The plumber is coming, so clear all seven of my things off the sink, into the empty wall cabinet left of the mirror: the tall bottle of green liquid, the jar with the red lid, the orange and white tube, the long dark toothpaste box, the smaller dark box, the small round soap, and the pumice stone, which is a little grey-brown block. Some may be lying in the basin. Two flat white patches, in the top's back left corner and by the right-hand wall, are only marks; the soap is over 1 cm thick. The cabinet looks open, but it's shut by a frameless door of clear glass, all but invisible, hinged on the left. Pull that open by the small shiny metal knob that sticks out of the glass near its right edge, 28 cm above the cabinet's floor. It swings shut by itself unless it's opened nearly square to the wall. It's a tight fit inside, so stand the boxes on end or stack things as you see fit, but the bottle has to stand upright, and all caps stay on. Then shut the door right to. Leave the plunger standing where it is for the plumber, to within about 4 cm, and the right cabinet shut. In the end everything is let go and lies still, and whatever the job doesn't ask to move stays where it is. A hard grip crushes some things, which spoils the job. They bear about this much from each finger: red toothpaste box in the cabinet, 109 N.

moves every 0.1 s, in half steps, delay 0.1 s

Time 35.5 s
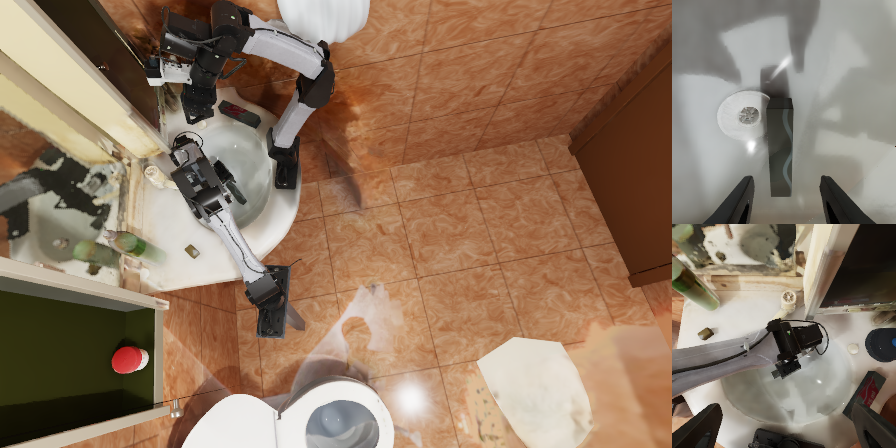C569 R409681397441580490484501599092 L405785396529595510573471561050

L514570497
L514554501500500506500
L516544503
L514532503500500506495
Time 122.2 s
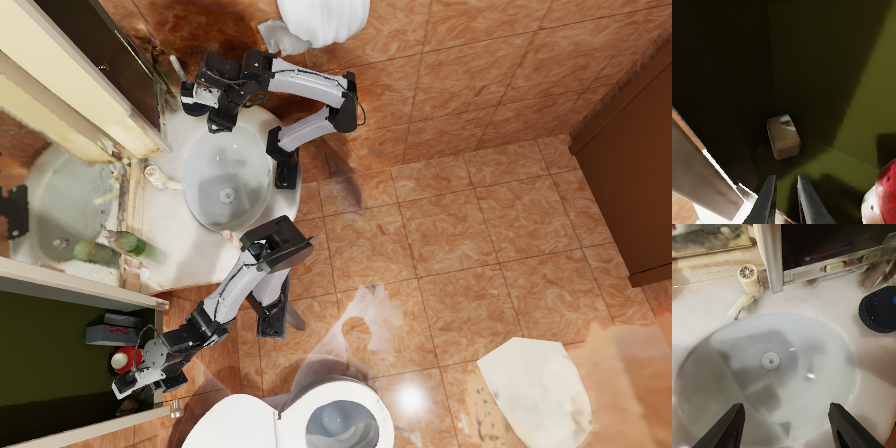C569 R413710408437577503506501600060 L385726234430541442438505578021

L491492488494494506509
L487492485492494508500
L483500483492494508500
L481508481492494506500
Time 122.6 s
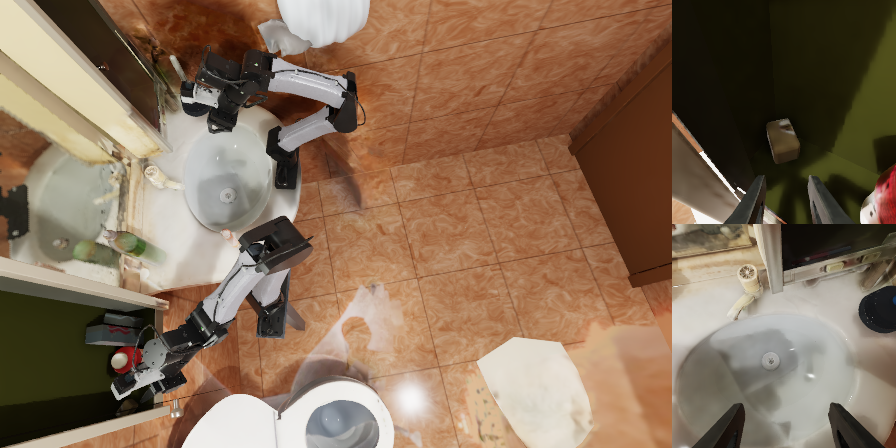C569 R413710408437577503506501600060 L384726233429540441437504578032

L483512481492496504500
L485514483494496502500
L487512483494496502500
L487510483494496502500
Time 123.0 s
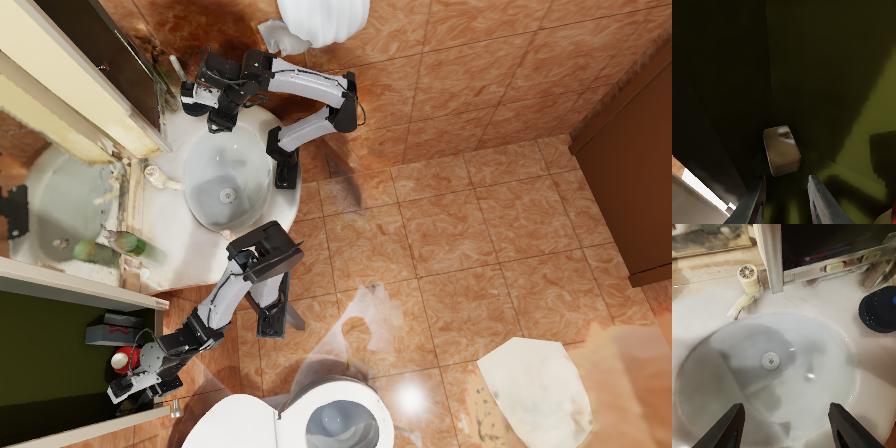C569 R413710408437577503506501600060 L381728231429539441437503578032

L487508483494496502500
L487504483494496502500
L487500481494496502500
L487496481494496502500
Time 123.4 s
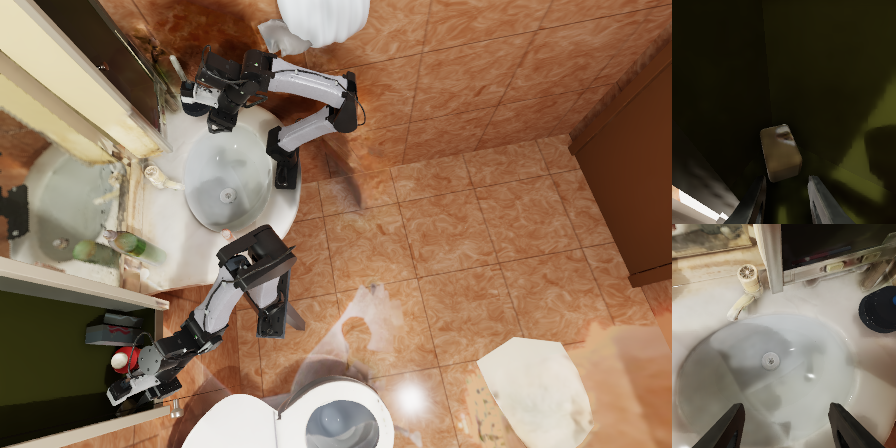C569 R413710408437577503506501600060 L380731230429540441437503578032

L487492481494496502500
L489494483494496502500
L493496484494496502500
L495498488494496502500
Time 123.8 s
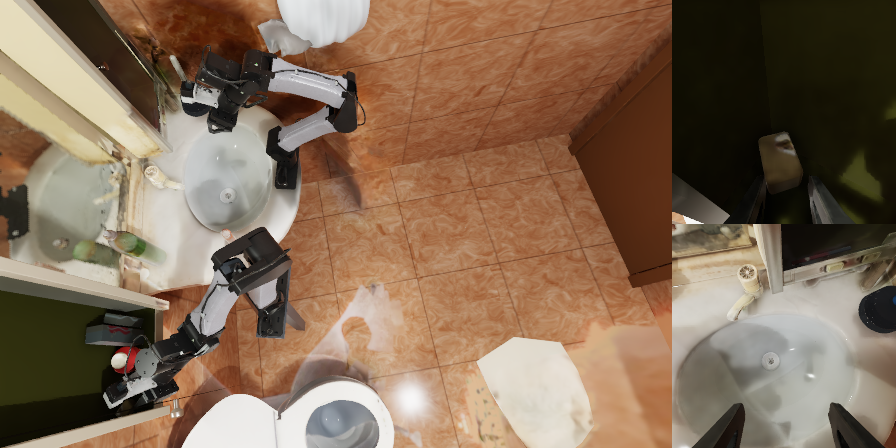C569 R413710408437577503506501600060 L379731229429540441437503578032

L497496488494496502500
L497496488494496502500
L498498490496496500500
L498498490496496500500
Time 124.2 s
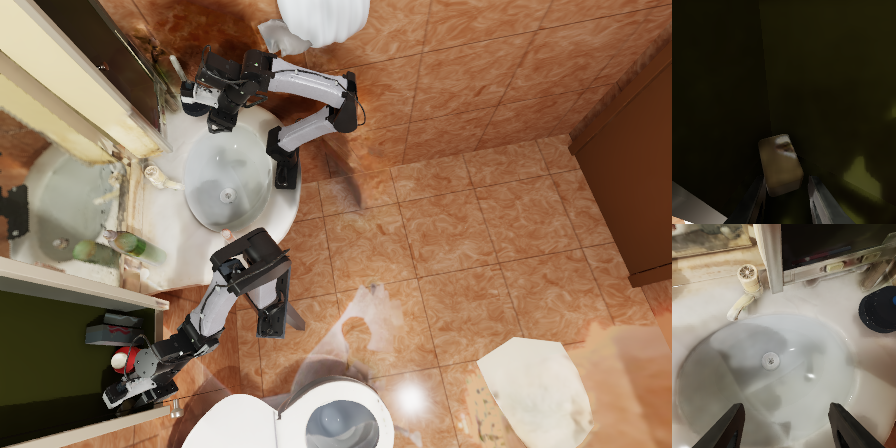C569 R413710408437577503506501600060 L378731228429539441437503578032

L500498490496496500500
L500500492
L500500496
L502500496
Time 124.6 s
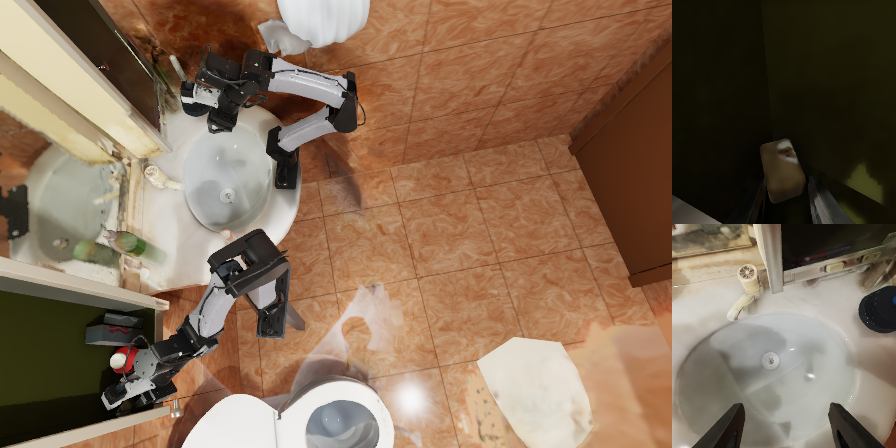C569 R413710408437577503506501600060 L378730228429538440437504577032

L504500496
L502500496
L502500498
L502500498500498500495
L502500498500498500495
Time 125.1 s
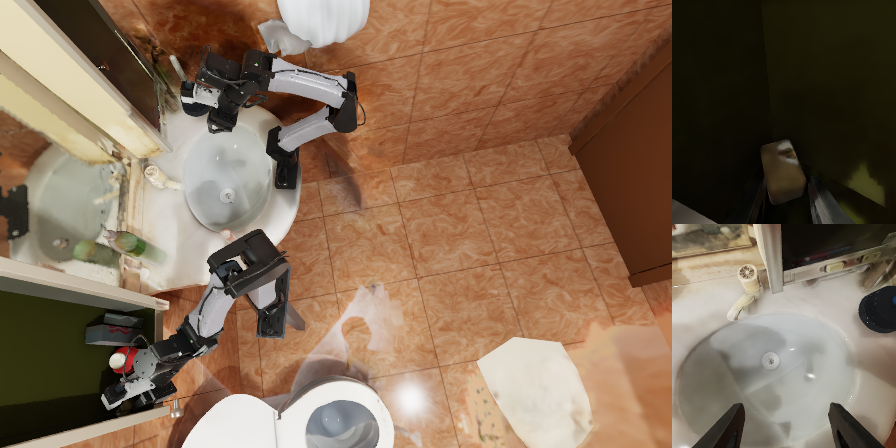C569 R413710408437577503506501600060 L378730228430538440436504577032

L502500498500498500492
L502500500500500500492
L502500500500500500492
L500500500500500500495
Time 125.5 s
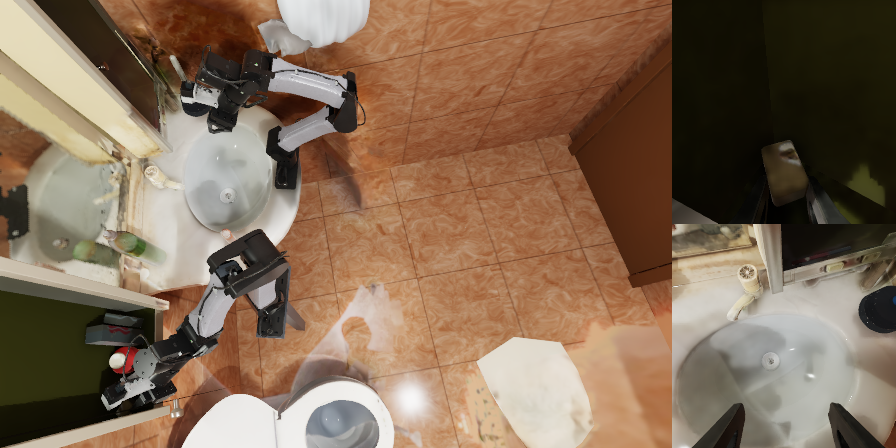C569 R413710408437577503506501600060 L378730228430538440436504577028

L500500502500500500495
L504502504500500498506
L508502506
L512502509
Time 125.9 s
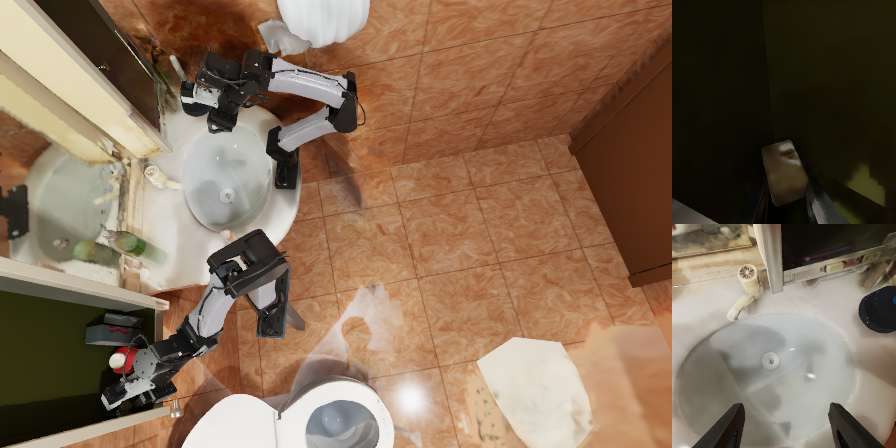C569 R413710408437577503506501600060 L378730228430538440436504577028

L515500513502502498500
L519500519
L521502525502506498500
L522510535506510496500
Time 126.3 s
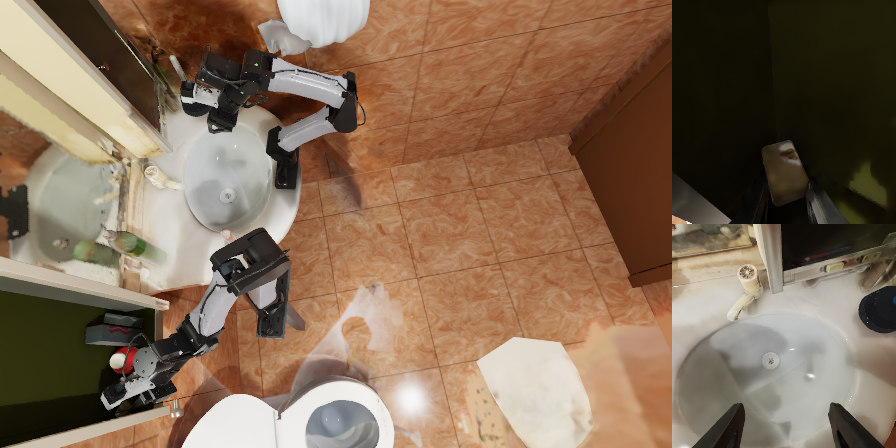C569 R413710408437577503506501600060 L378728227430535438435505576028

L526524541508514492500
L526530543510516492500
L524532541510516492500
L520532537510516492500
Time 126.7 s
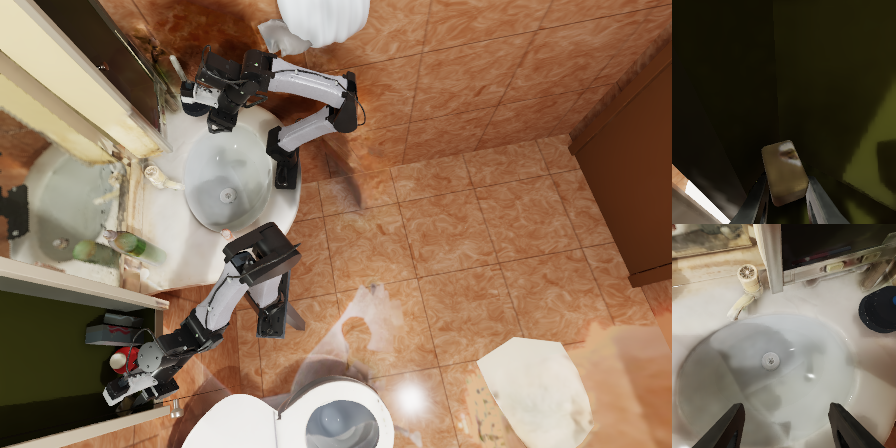C569 R413710408437577503506501600060 L381724229429533438436505576028

L516532535510516492500
L512534531510514492500
L509536530510512492500
L507538530510512492500
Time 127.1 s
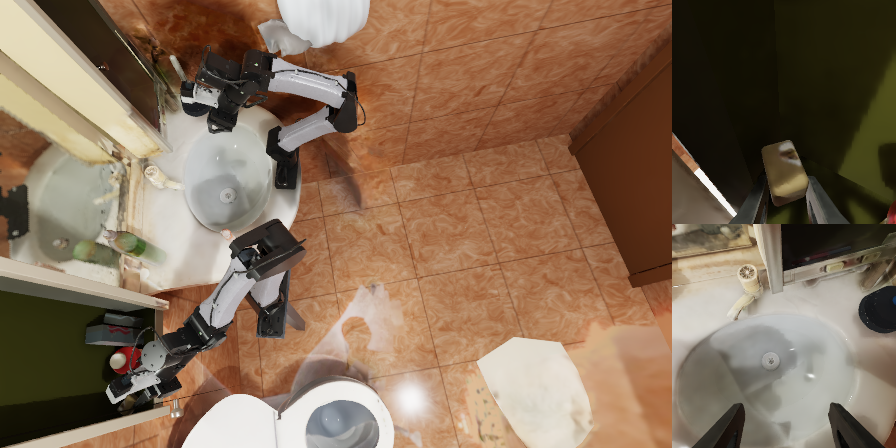C569 R413710408437577503506501600060 L382724230428533439437505577028

L507536530510512494500
L507536528508512494500
L505528524508510494500
L503516514504508498500
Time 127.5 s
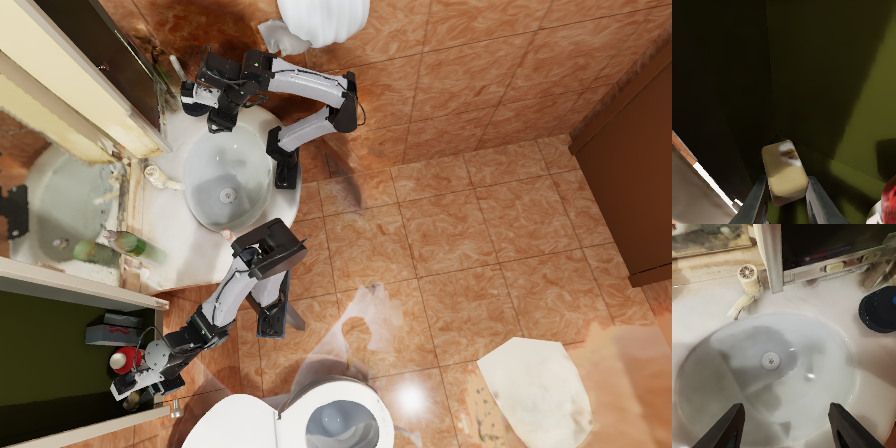C569 R413710408437577503506501600060 L383727232427536442439505579028

L500504508
hold
hold
hold
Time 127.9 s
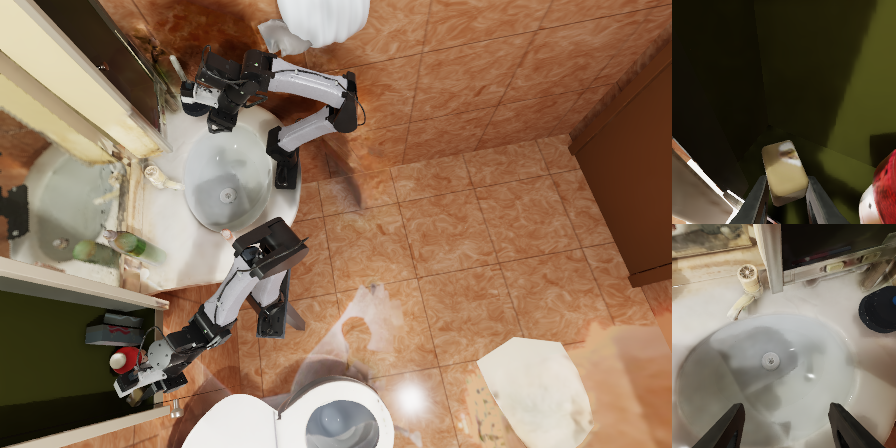C569 R413710408437577503506501600060 L383729234426538445442504581028

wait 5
L500496498
hold
L500500498
L500506498
L500504498500498500514
L498500496498498500513
L498498496498498500509
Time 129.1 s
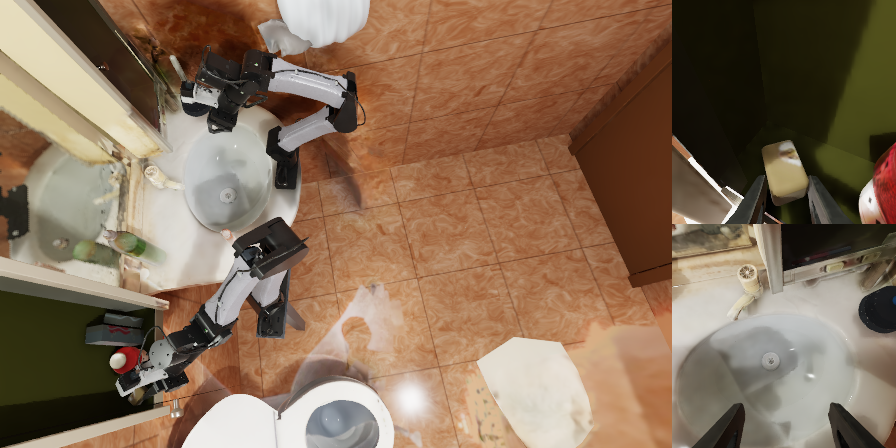C569 R413710408437577503506501600060 L384730234426539445442504581035

L498498496
L498498496
L496498496
L494496490498498502500
L493496484498494502500
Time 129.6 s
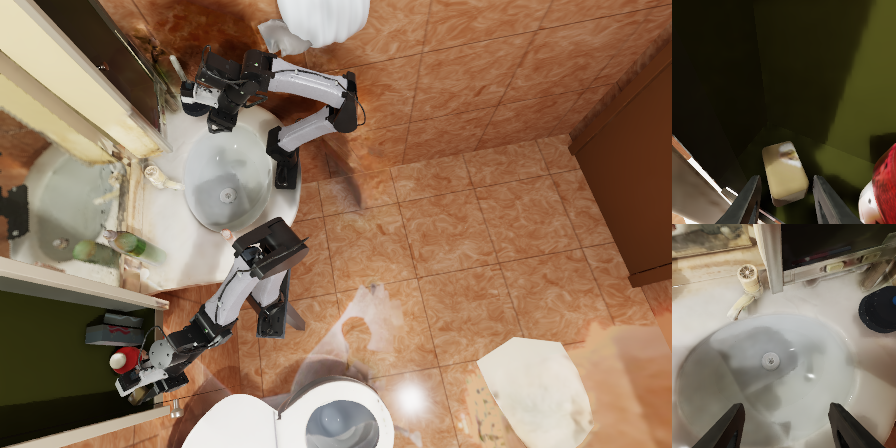C569 R413710408437577503506501600060 L384729234426538445442504581039

L491500482498492502500
L487498483498492502500
L487496485498492502500
L485494489500496502500
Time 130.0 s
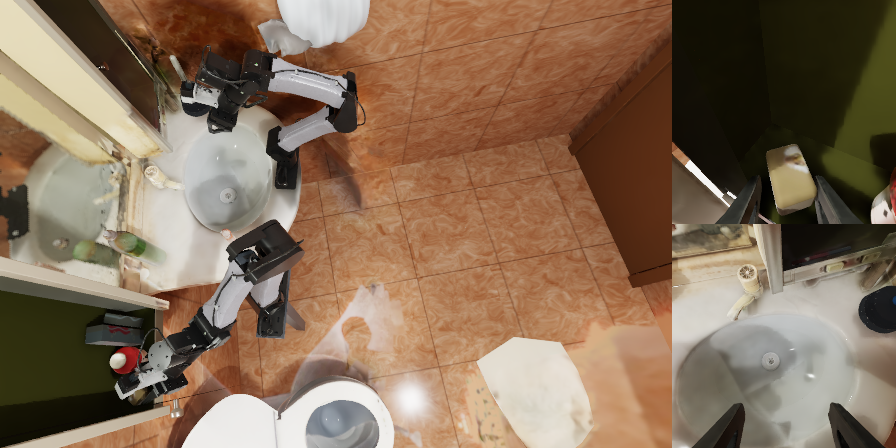C569 R413710408437577503506501600060 L383731233427538443440505580039

L488496493502496500495
L490496492502496500495
L492496494502496500490
L494496492502496500490
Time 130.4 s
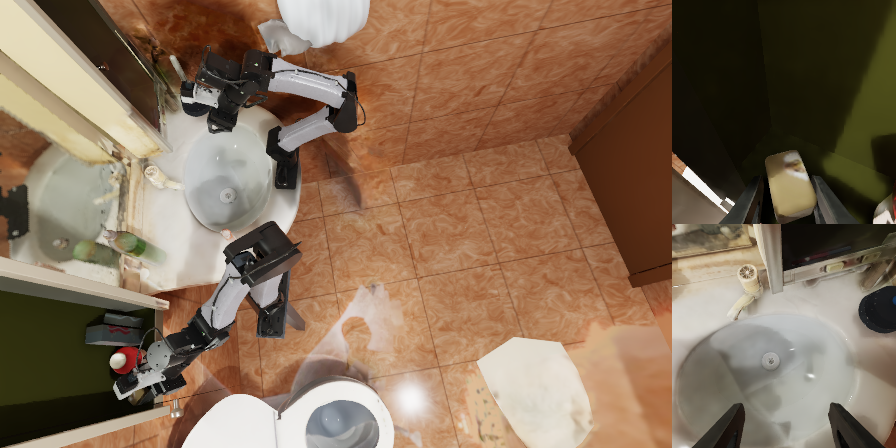C569 R413710408437577503506501600060 L382730232427537442439505579035

L494496494502498500490
L492496494504498500490
L494496496502498500490
L496496498502498500495
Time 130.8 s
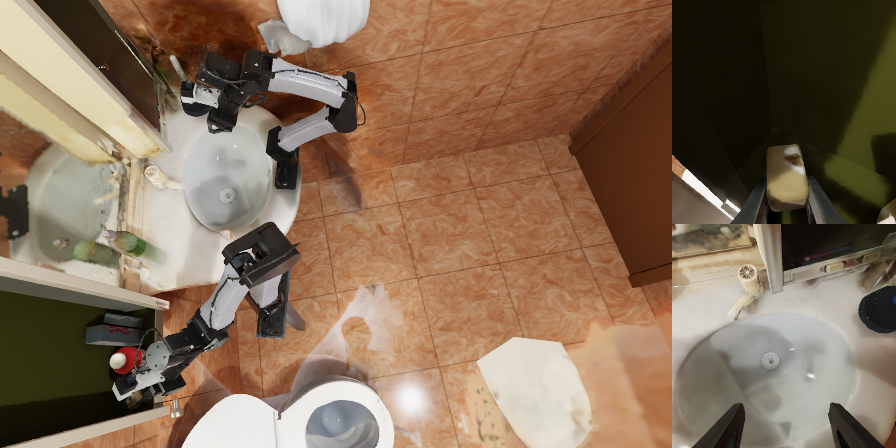C569 R413710408437577503506501600060 L382730231428537442439505579027

L498498500502498500495
L502500504506502496495
L506498510510504492505
L507482514508506492500
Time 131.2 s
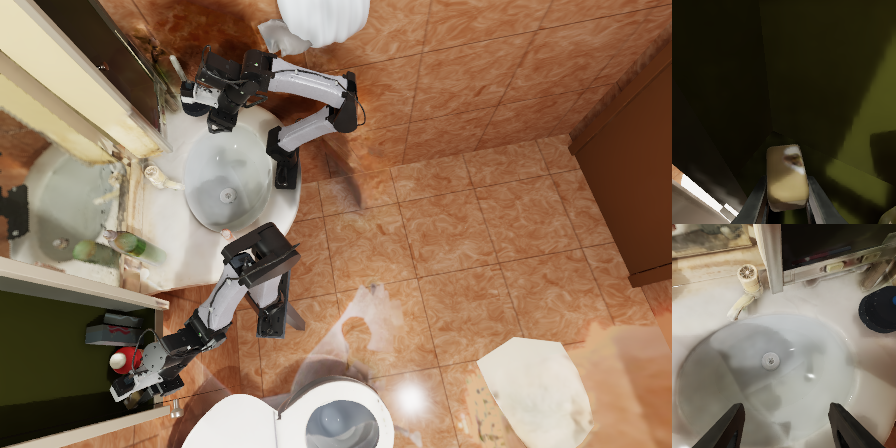C569 R413710408437577503506501600060 L382730231429539442438505579026

L509464516506506496500
L507448518504508498500
L505444520504512498500
L501440526506516496500
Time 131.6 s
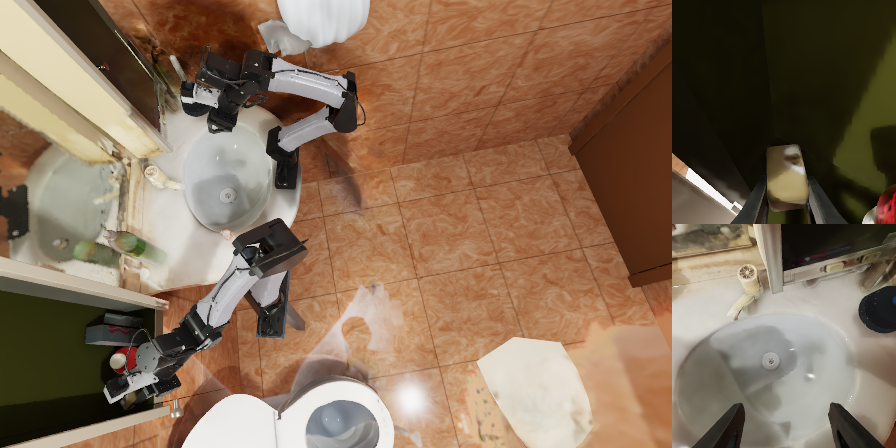C569 R413710408437577503506501600060 L382724232429541442439505579026

L500438532508518496500
L498430540508522496500
L498424546506524496500
L499420554504526496500
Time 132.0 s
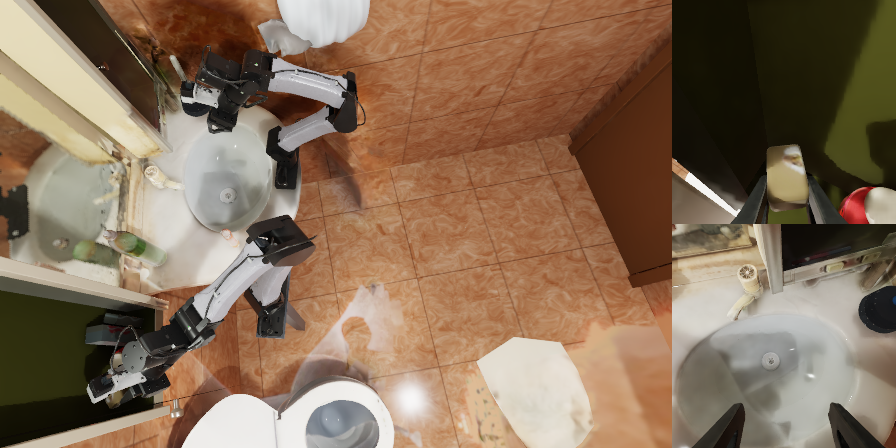C569 R413710408437577503506501600060 L381711234426541447443502582026

L497420560504530496500
L492426572504534496500
L490430581504536498500
L489440593502538498500
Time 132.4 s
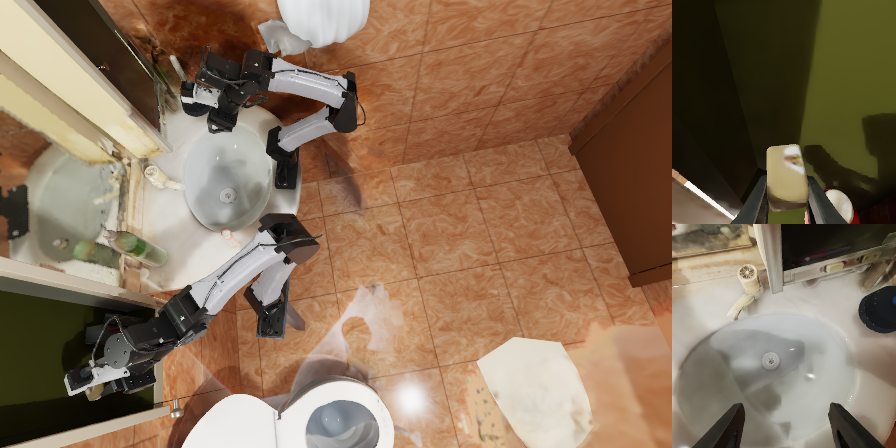C569 R413710408437577503506501600060 L379695240421540455451501587026

L487444599500540500500
L485458601500542502500
L483468601498542502500
L486486589498536502500
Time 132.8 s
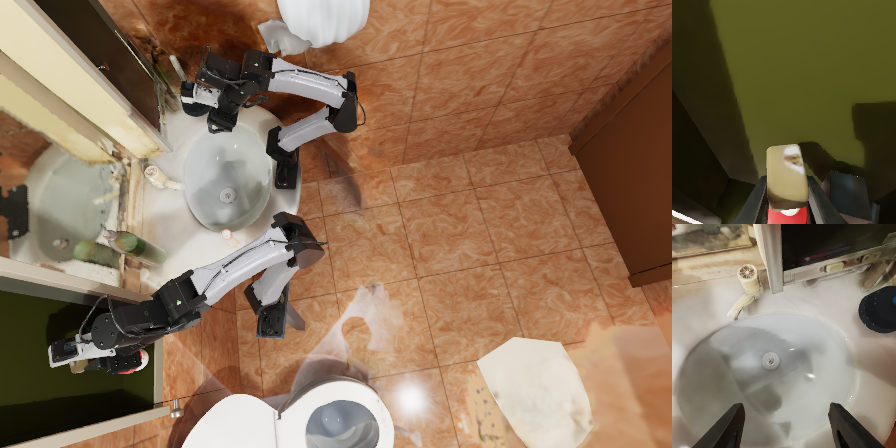C569 R413710408437577503506501600060 L376686253413539469466500594026

L488496577498532500500
L496496548498522502500
L501496530498514502500
L505496518496510502500
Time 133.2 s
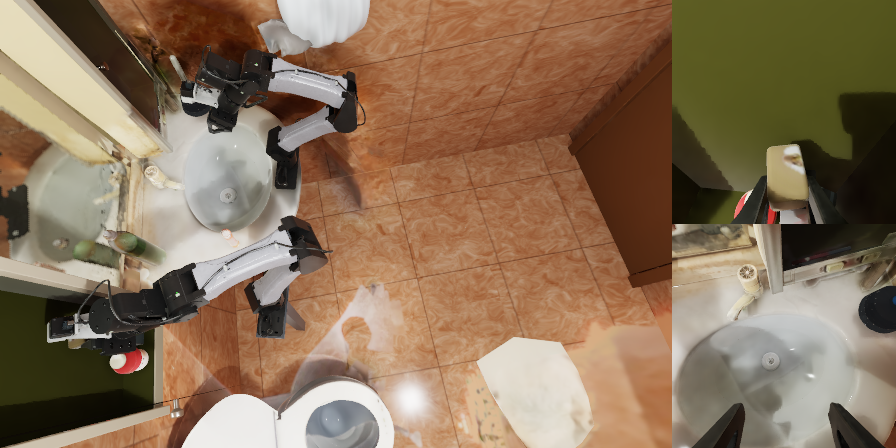C569 R413710408437577503506501600060 L373685262411540479477499597026

L505496518496510502500
L507496516496510502500
L507496516496510502500
L505498514498508502500
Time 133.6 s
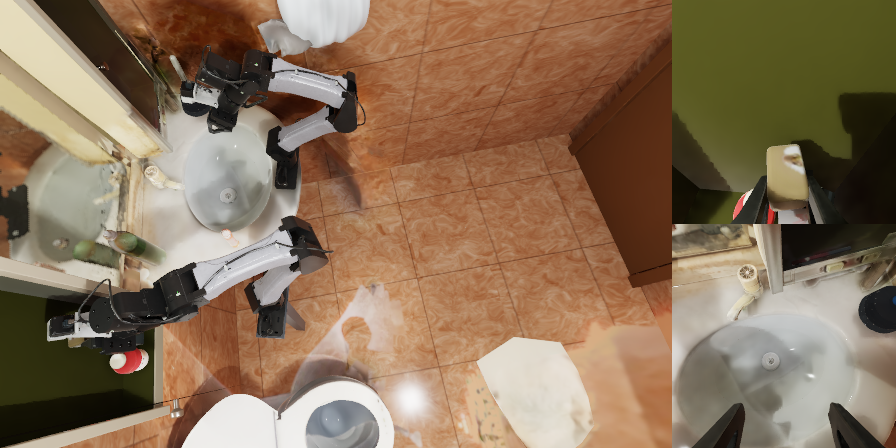C569 R413710408437577503506501600060 L373685263410539480478499598026

L502504510500506500500
L500510504
L500512502
L500512498
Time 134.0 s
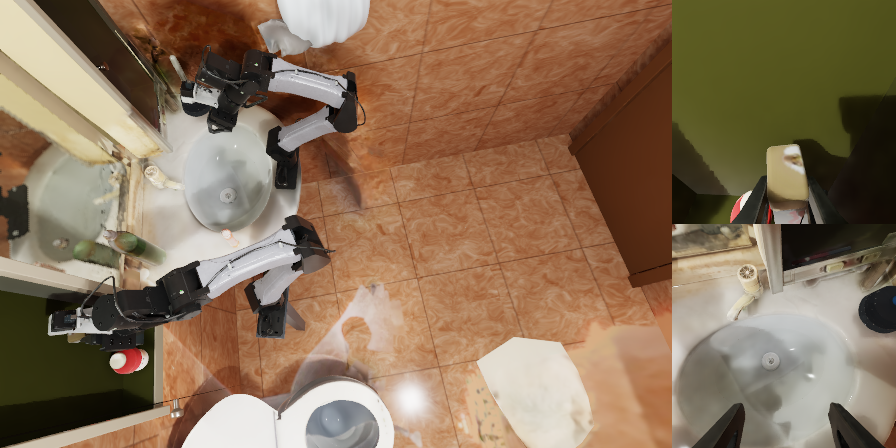C569 R413710408437577503506501600060 L374683265409537483482500598026

L500512498
L500510496
L500508496
L500504496
